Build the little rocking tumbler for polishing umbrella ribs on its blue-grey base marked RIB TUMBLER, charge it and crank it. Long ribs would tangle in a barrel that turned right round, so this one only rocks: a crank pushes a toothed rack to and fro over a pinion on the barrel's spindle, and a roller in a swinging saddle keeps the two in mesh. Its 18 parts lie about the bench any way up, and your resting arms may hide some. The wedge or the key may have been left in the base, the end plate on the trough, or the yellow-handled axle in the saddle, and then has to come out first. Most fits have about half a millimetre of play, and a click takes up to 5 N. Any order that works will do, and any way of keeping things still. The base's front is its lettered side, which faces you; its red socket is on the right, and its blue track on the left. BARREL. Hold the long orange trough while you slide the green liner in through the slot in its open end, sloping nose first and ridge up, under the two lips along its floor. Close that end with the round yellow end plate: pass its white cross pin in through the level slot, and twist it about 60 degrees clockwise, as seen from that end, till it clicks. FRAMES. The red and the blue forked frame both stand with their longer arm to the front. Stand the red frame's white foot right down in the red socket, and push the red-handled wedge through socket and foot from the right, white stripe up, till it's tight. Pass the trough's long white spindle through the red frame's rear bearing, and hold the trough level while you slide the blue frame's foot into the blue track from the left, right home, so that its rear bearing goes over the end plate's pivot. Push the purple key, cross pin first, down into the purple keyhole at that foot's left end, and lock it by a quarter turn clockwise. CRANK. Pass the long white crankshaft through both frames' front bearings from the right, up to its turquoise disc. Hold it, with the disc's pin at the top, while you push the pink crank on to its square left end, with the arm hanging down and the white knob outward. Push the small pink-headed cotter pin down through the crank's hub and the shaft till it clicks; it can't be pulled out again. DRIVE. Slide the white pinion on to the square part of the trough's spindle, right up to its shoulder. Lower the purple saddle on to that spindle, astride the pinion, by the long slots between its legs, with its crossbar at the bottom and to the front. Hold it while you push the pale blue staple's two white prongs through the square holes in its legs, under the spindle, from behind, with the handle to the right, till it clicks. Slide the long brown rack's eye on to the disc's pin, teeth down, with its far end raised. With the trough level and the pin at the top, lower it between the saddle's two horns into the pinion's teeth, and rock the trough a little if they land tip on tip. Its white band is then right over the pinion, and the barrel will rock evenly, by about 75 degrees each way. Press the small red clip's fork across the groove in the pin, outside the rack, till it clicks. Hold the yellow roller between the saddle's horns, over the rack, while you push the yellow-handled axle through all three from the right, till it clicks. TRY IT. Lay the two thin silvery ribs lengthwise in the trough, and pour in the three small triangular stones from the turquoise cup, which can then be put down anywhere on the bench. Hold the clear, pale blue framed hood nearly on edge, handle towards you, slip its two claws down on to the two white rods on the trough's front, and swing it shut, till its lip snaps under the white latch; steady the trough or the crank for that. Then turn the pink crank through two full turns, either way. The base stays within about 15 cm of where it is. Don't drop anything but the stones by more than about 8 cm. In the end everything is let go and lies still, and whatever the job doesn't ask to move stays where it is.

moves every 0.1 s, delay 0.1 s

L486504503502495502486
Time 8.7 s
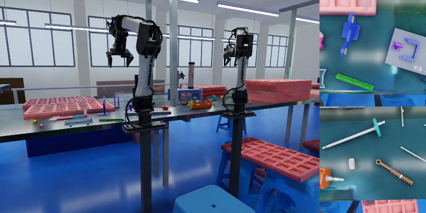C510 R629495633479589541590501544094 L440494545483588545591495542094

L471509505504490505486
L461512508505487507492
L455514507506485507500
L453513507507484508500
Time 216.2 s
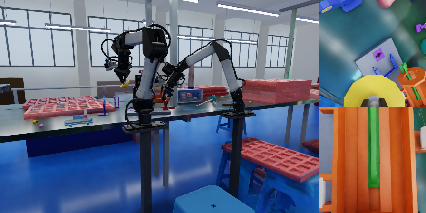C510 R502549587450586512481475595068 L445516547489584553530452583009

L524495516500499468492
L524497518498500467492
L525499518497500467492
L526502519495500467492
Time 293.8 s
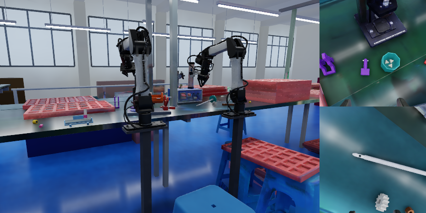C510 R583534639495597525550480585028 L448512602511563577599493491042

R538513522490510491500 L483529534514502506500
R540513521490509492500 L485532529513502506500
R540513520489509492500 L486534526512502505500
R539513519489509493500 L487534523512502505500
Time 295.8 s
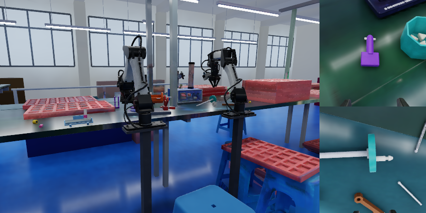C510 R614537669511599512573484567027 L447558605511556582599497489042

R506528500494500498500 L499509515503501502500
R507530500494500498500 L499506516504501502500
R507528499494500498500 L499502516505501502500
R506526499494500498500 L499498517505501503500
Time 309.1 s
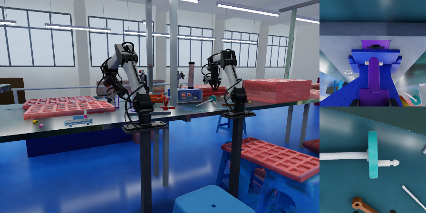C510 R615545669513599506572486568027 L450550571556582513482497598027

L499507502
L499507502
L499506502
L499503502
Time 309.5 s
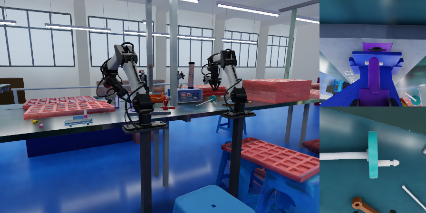C510 R615545669513599506572486568027 L451551571557581512482499598027

L498501502
L498501502
L498501502
L498501502
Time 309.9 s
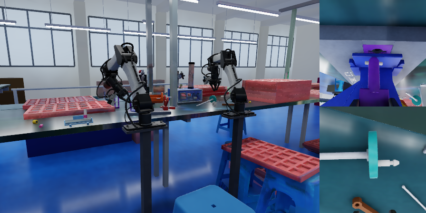C510 R615545669513599506572486568027 L451551571558581511482499598027

L498501502
L499501502
L499500502
hold
hold
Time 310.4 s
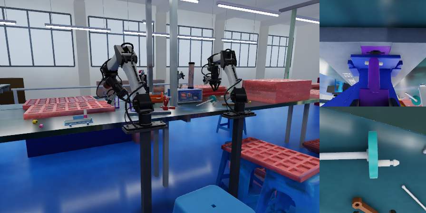C510 R615545669513599506572486568027 L450552571557581512482498598027

hold
hold
L500500502
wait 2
L500499502
L500498502
L500498502
L500498502
L499498502
hold
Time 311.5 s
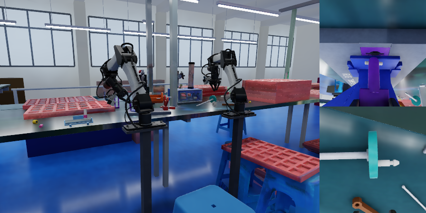C510 R615545669513599506572486568027 L450552572557581512482497598027

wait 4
L501500498
L502500498
L502500498
L502500498
L501500498
L501500498
L501500498
L502500498
L501500498
L501500498
hold
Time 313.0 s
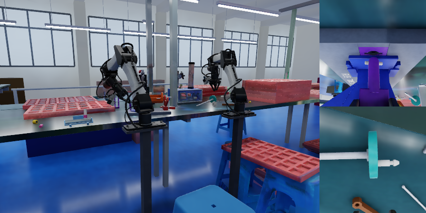C510 R615545669513599507572486568027 L450552572557581512482498598027

hold
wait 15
L500500501
L499502501501500501490
L499505501
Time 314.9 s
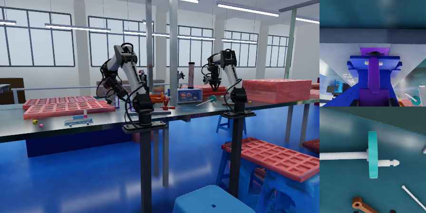C510 R615545669513599507572486568027 L450552572557581512482498598028

L498507501
L498510501
L499512501500501501490
L499512501
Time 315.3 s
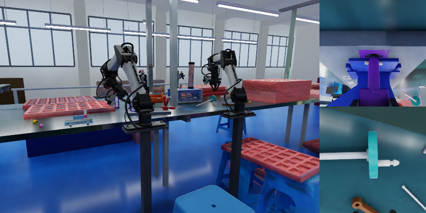C510 R615545669513599507572486568027 L450553572556582513482496598028

L500513500
L500513500
L500515499
L499515499
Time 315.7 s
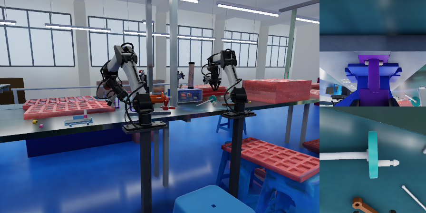C510 R615545669513599507572486568027 L450554572557581514482496598028

L496516499498501503490
L495518498497502504490
L494518498497502504490
L494520498496502504490
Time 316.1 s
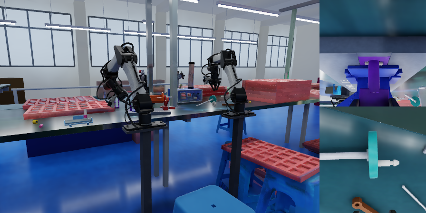C510 R615545669513599507572486568027 L451555572557581514481496598028

L494522497496502504490
L494522497496502504490
L494521497496503504490
L494521497496503504490
L494521497496503504490
L494521497496503504490
L494521497496503504490
L495521498496502504490
L495520498496502503490
L497518498497501502490
L498515498497500502490
L500513498497499501490
L502511497
L503509495497500500490
L504508495
L502510496497503500490
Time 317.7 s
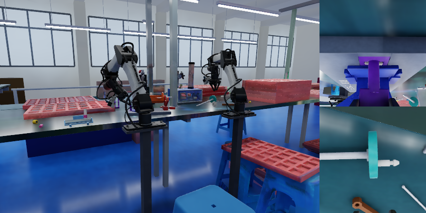C510 R615545669513599507572486568027 L451555572556581515480496598028

L500513496497506501490
L499514496497507502490
L498516497497505502490
L497519497496503503490
L497520497496502503490
L496523496496503503490
L496526496496503504490
L496527495496503504490
L496528494495503503490
L497528493494503503490
L497528493494504503490
L497528493494503503490
L497528493494503503490
L497528493494503503490
L497528493494503503490
L497528493494503503490
L497528493494504503490
L497528493494504503490
L497525493494503502490
L497522494494502501490
L497519494495501500490
L497517496495500499490
L497515496495500499490
L497513497496500499490
L497510499497499498490
L497508500498499498490
L496505501498498498490
L496507502498496498490
L495508502498494499490
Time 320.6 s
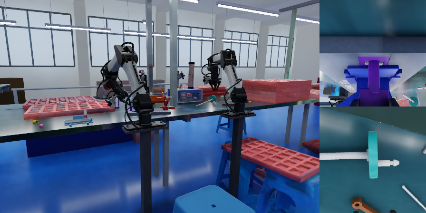C510 R615545669513599507572486568027 L451555572556581515480495598028

L494510502498493499490
L494512501498492500490
L494513499499494501490
L494513498499495502490
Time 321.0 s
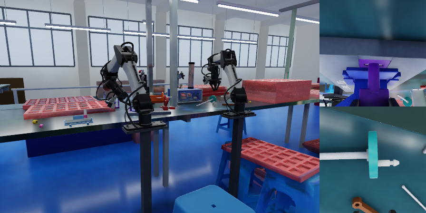C510 R615545669513599507572486568027 L451557572557580518474497596028

L495508497498499502490
L497509496498502502490
L496511497498503502490
L495513498498504502490
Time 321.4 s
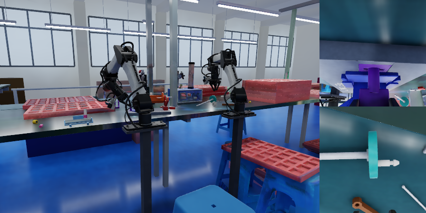C510 R615545669513599507572486568027 L451557572557580519472497596028

L495513497497503502490
L495512497497503502490
L494512497497503502490
L494512497497503502490
L494512497497503502490
L494512497497503502490
L495512498497503502490
L495512498497502502490
L495512497497502503490
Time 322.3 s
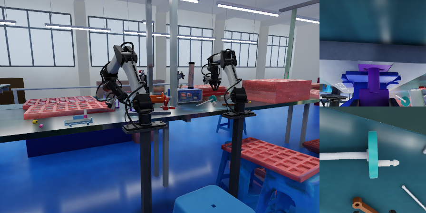C510 R615545669513599507572486568027 L451557572557580519473497596027

L498505498499501501490
L502497499500499498490
L501498499500499499490
L500499499
L500499499500500500514
L500499499500500500514
L500499499500500500512
L501498498
L502498498
